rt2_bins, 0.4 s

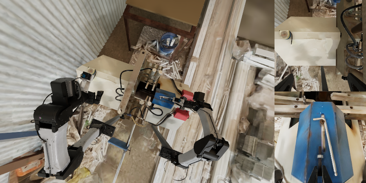R 417 -178 17, -2 67 -74, 100 4 1, 10. L 276 358 303, 48 1 -88, 3 -100 0, 95. Camera 287 102 834, 12 5 -99, 35 -94 0

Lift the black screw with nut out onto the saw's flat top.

0 128 129 128 128 128 129 235 128 128 128 128 128 128 0
